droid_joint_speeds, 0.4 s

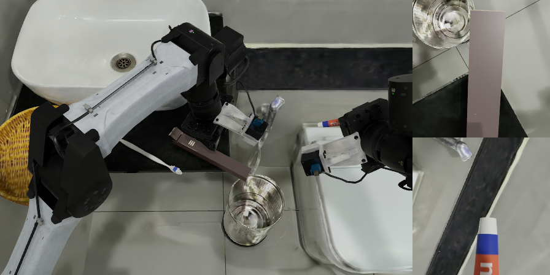R joints 13 59 54 -40 5 -105, 300 -254 213, 70 8 -71, 62 42 66, 15. L joints -41 138 132 -82 14 76, 333 -29 98, -13 -21 -97, -88 47 1, 40. Camera 0 -2 701, 49 -1 -87, 0 -100 1

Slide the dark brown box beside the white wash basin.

[0.00, 0.00, 0.00, 0.00, 0.00, 0.00, 0.87, 0.00, 0.02, 0.04, -0.01, 0.01, 0.02, 0.57]
